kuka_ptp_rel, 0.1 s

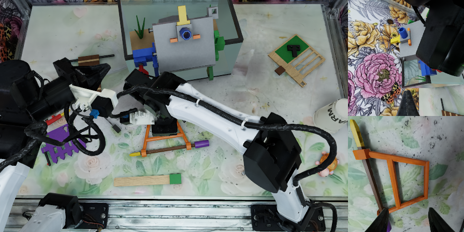R joints 54 123 106 -69 1 -40, 256 46 80, 6 5 -100, 100 7 6, 55. L joints -7 56 52 -16 37 83, 305 168 312, 68 -68 -26, -39 -4 -92, 0. Camera -1 3 844, 34 2 -94, 1 -100 -2

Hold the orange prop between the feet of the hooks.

R: PTP_REL {A1 0.12, A2 0.89, A3 0.83, A4 -0.59, A5 -0.32, A6 -0.54}
